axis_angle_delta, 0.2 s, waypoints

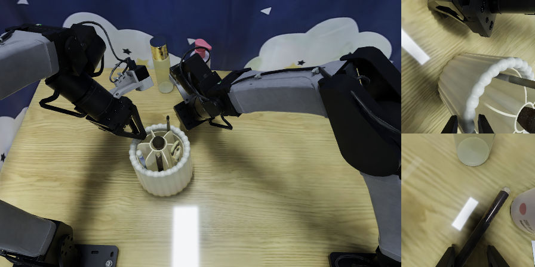R 367 86 19, 45 34 -82, 60 -80 0, 36. L 240 183 117, -8 -54 -84, -50 -70 50, 24. Camera -73 36 616, 53 2 -85, 3 -100 -1

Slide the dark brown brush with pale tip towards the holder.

right position: 0.1 0.1 -0.8; rotation: 0.01 -0.01 1.00 1.0; gripper: 3.6
left position: 0.0 0.0 0.0; rotation: 0.83 0.45 0.34 0.1; gripper: 2.0
